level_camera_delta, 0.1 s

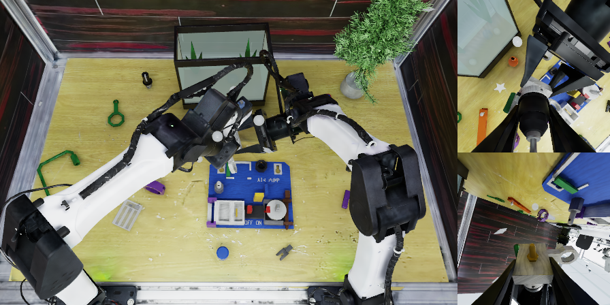R 25 711 356, -91 38 -15, 28 32 -90, 48. L -4 677 333, 31 86 40, 71 7 -70, 41. Camera 857, 1 91 42, 100 -1 0

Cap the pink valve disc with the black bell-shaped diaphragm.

R498499498500499501488 L499501500500500500511
